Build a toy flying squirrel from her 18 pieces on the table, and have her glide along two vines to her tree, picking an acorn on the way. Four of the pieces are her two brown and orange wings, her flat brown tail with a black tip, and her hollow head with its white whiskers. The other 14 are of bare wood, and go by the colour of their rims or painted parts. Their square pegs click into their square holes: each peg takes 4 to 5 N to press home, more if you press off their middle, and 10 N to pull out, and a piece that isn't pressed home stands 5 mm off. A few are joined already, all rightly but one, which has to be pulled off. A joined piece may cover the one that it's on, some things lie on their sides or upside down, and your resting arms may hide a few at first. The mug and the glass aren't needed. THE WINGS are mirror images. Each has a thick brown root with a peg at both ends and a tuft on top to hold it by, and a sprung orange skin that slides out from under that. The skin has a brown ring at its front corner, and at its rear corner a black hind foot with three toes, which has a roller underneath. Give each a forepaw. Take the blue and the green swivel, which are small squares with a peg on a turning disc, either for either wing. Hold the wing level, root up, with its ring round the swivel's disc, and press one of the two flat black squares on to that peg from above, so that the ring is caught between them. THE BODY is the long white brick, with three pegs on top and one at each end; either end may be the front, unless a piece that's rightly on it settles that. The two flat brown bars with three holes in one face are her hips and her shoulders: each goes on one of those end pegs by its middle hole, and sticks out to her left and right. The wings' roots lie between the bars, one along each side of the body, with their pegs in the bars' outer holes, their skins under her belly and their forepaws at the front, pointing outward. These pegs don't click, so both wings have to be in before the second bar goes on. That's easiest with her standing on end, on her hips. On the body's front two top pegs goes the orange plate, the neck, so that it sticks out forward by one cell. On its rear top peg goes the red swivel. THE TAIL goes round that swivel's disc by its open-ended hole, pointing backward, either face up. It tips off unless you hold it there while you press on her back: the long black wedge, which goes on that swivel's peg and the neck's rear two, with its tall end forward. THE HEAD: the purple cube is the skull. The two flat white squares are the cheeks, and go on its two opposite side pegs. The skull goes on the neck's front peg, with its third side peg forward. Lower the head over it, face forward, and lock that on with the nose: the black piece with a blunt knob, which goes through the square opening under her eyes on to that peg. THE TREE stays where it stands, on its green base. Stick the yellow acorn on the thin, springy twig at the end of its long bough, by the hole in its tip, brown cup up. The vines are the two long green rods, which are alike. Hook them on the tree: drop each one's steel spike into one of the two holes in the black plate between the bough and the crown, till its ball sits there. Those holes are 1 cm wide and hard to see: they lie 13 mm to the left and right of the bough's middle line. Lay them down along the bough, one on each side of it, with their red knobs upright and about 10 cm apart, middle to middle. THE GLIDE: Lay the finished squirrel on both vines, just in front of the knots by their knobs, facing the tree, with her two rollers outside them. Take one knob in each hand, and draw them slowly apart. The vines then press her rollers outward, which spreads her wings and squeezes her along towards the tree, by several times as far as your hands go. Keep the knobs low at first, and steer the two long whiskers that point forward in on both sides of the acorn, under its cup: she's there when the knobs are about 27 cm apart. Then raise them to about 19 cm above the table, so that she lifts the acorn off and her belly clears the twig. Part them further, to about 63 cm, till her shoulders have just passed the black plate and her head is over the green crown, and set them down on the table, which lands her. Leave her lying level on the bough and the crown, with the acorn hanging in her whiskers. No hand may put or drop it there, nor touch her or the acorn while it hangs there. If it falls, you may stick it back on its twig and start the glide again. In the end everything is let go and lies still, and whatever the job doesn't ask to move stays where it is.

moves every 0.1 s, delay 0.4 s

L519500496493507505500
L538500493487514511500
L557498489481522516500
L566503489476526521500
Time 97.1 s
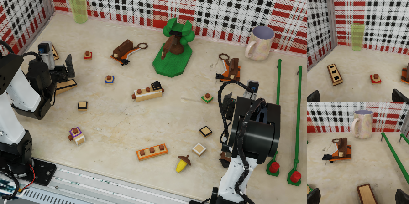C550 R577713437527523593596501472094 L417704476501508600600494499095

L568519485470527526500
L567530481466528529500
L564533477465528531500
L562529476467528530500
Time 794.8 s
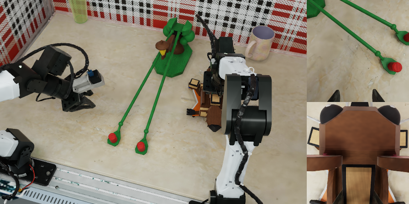C550 R554719448504591542600500490031 L453703426557576531530516406043

R479420494516505499490 L490506498497494503500
R467414484518506499490 L492504500499495503500
R461414477518507500490 L493503501499496502500
R461418472517510500490 L494502501500496502500
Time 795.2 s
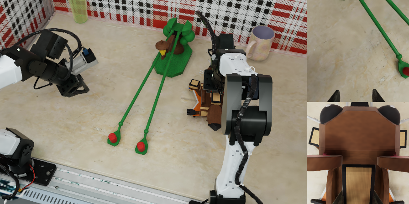C550 R554715447504592538600500490031 L448699435547581536552508415043

R463424468515512500490 L494502501500496502500
R463433472515514500490 L494502501500496502500
R463440475515515500490 L494502501500497501500
R461452484516516500490 L495502501500497501500
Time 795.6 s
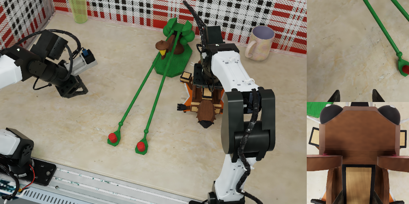C550 R542700439505589545599499490031 L447700434545582536553507416043

R459460491516517501490 L495502500500497501500
R456472503517518501490 L495502500500497501500
R452484513517518501490 L495502500500497501500
R448495520517519501490 L495502501500497501500
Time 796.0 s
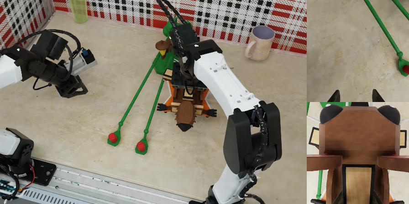C550 R526688428508587548599498486031 L447700434545582536554508416043

R446498523518518501490 L495502501499497501500
R452496524520517502490 L495503500499497502500
R460493523520516503490 L495503500499497502500
R480488520519513503490 L495503501
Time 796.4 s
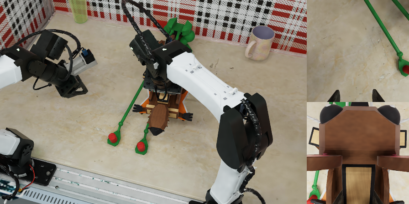C550 R508688425513585551598497479031 L447700434545582536554508416043

R493484518518511503490 L496502501
R502476516517508502490 L496502501
R505475514515507501490 L496502501
R505475511513505500490 L496502501
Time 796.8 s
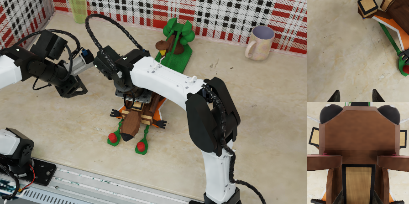C550 R491699427519584552596496471031 L446700434544582536554508416043

R505475510513505500490 L496502501
R506475510513505499490 L496502501
R506475510513505499490 L497502501
R506474510512504499490 L498501501
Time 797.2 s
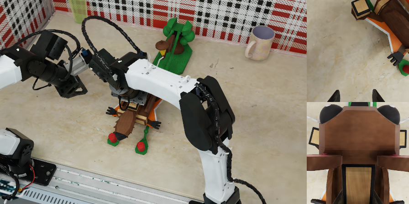C550 R489700429519582554594500467031 L446700434544582536554507416043

R505474510512504499490
R505474509512504499490
R505474509512504499490
R505474509512504499490
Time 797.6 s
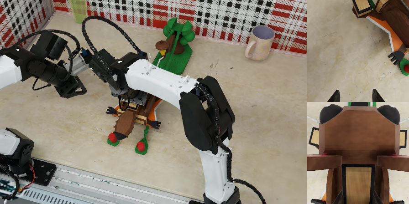C550 R489701429519582554594500466031 L446700434543583536555508417043

R505474509512504499490
R505474509512504499490
R505475509512504500490
R504477508510503500490
R503479507509502501490
R503480505507502501490
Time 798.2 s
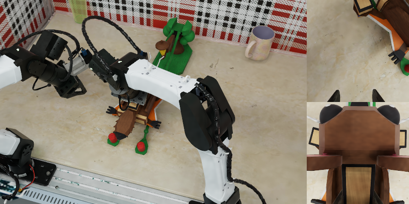C550 R490700429520581555594500466031 L445701434542583537556508417043

R502480504507502501490
R502481504507502501490
R502481504507501501490
R503481504506501500490
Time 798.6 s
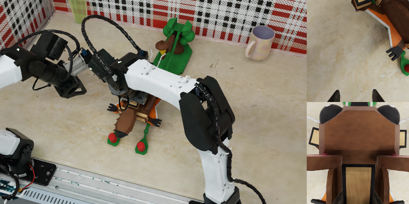C550 R490699431522579558593500464031 L445701434542583537556508417043

R503481504506501500490
R503481504506501500490
R503481504506501500490
R503481504506501500490
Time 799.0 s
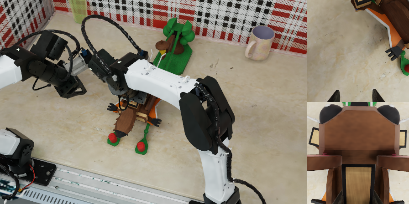C550 R490699431522579558593501464031 L445701434542583537556508417043

R502482503506501501490
R502485502505501501490
R501492501
R500498501
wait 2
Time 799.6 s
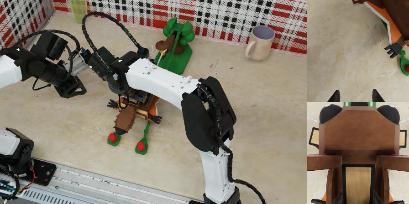C550 R491696431522576561593503463031 L445701434542583537556508417043

hold
R499503501
R499505501
R498510501
R498515501
R498521501
R499527500499499498490
R500529499
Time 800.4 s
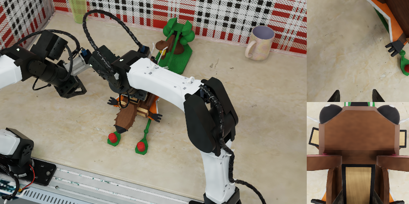C550 R491694432522575562593504463031 L445701434542583537556508417043

R499528498
R499522499
R499520498497499498490
R500520498496499498490
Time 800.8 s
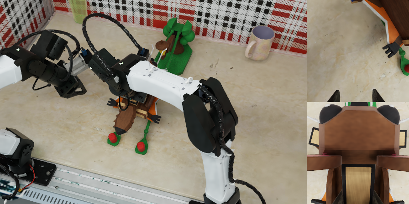C550 R490697432521575563593505463031 L445701434542583537556508417043

R501522496495499497490
R501525495494499497490
R501528494493499497490
R501528493493499497490
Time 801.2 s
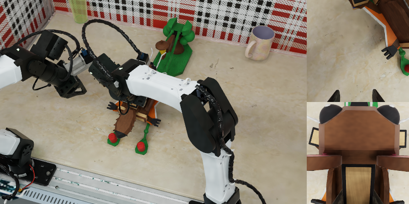C550 R490700431521575563593505463031 L445701434542583537556508417043

R500528493492499497490
R500528494492499497490
R499527494492499497490
R499527494492499497490
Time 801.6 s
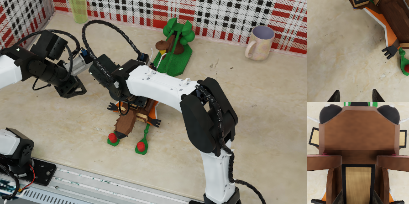C550 R490701431521575563593504463031 L445701434542583537556508417043

R500525494493499498490
R500524494493498498490
R500524494493498498490
R499524494493498498490
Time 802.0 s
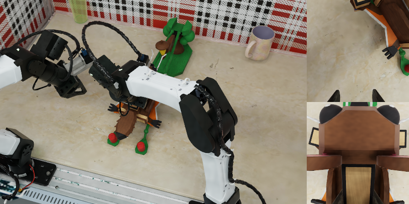C550 R490702431522575562593503463031 L445701434542583537556508417043

R499523494493499498490
R499523494493499498490
R499523494493498498490
R499523494493498498490
R499523494493498498490
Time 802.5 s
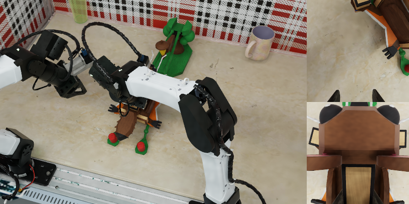C550 R491702431522575562593503463031 L445701434542583537556508417043

R499523494493498498490
R499523494493498498490
R499521495494499498490
R499517496495499499490
R499509498497499500490
R499503498
R500503498
R500503498
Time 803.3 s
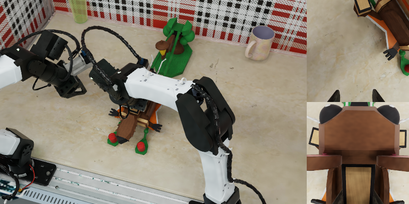C550 R491706430523577559593500463031 L445701434542583537556508417043

R500503498
R500503498
R500503498
R500503498
R500503498
R500503498
R500503498498500500516
R500503498498500500516
R500503498498500500515
R502503497
R503504496497500499500
R503504496497500498500
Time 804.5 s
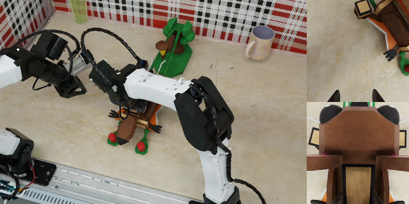C550 R490707430523577559593500464038 L445701434542583537556508417044

R502500493497500498500
R501497491497500499500
R499488484497500499500
R496479479
R496470470499498499500
R498465464501496499500
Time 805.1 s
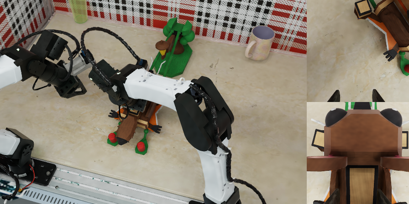C550 R490707430522577560593501464046 L445701434542583537556508417044

R509473450506487496500 L506507489503514497500
R517484440511479492500 L512514477505528495500
R524496434515473489500 L519522464508544492500
R518496439518470490500 L525525455509554491500
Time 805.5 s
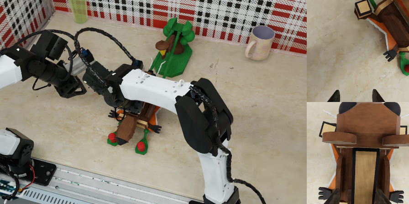C550 R486703425520578560594501467046 L445701434542583537556508417044

R512503451518472492500 L529523452511560489500
R509511459517476492500 L531520451512564487500
R506530472514483493500 L530527455512558486500
R504544481511487494500 L528536458510552487500
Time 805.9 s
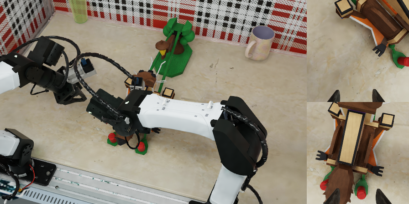C550 R491699403507571570600498491046 L447705428552581528536509407044

R502549492509492496500 L527536467507536489500
R498548498507495499500 L528525477506524490500
R493535509506497501500 L524513488505513491500
R491526517505499502500 L520505493504507492500
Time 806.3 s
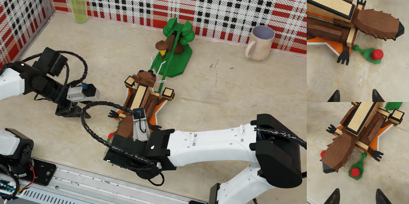C550 R494706388490561579598492518046 L454713417567574502485516402044

R490512519504500503500 L512504494501504494500
R492507517503500503500 L506505492499503496500
R494504510 L502505491497502498500
R498505505 L500506490496502499500
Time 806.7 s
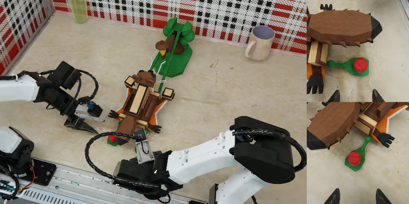C550 R496722386488558581596486525046 L460722411569572490464522409044

R500506502 L499506489496502499500
R503507501498500497500 L499506489496503499500
R504508501498500496500 L499506488496503500500
R505509500498500496500 L499506488496503500500
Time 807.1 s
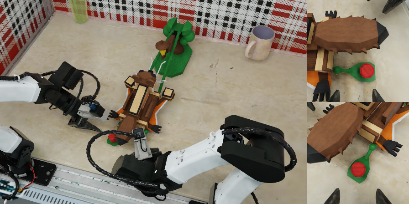C550 R493723391485554583597490524046 L463722412571570491464526411044

R504509500498500496500 L499506488496503499500
R504509500498500496500 L499506488496503500500
R504509500498500496500 L499506488496503500500
R504508500498500496500 L499506488496503500500
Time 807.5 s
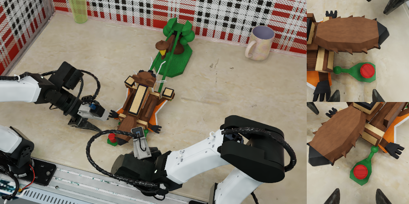C550 R492722391484553583596491525046 L463722413571570492464526411044

R504508500498500497500 L499506489496503499500
R504508500498500497500 L499506489496502500500
R504508500498500497500 L499506489496502499500
R505508500498500496500 L499504490497502499500
R505508500498500496500 L499504491497502499500
R504508500498500497500 L499503492497502499500
R504508500498500497500 L500503492497502499500
R504508500498500497500 L500503492497502499500
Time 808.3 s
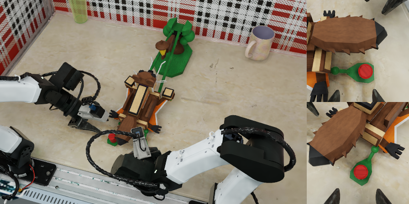C550 R492722391484553583596490525046 L463722412571570491463525410044

R503507500498500497500 L500503492497502499500
R503507500498500497500 L500503492497502499500
R503506499498500497500 L500503492497502499500
R503506500498500498500 L499502493497502499500
R503506500498500498500 L499502494
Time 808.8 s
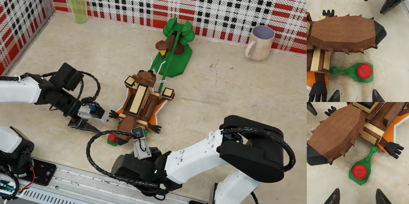C550 R492723391484553583596490525046 L463723412571570490463525410044

R503506500498500498500 L500501497
R502506499498500498500 L500501498
R502506499498500498500
R502506499
R502505499
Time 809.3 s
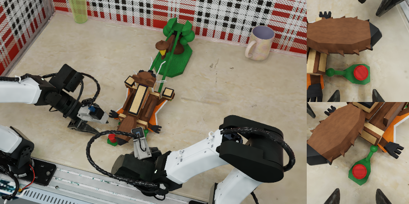C550 R492723391485553583596489525046 L463723410571569488462523410044

R502505499
R502506503 L502503497
R501508506 L505506496
R500512513 L509511494
R498514516 L512512496
R496511513 L510509500
R493509511 L510507506503497500500
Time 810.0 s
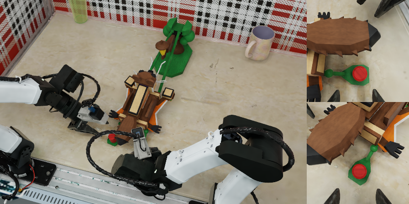C550 R493723392485554583596489524046 L463724409571569487461523411044

R492506510 L510506508504497500500
R494507510 L509507508504497501500
R496506507 L506506507504497501500
R495506505 L505505508504497501500
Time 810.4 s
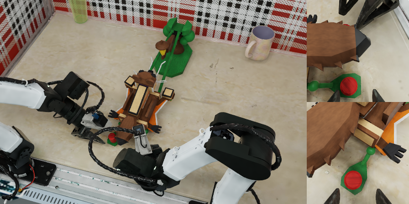C550 R494727396488555583596487523046 L466727405571568483459520411044

R496507506 L505506507503497501500
R497507507 L506507506503497501500
R497507506 L505506506503497501500
R496505504 L504504507503497501500
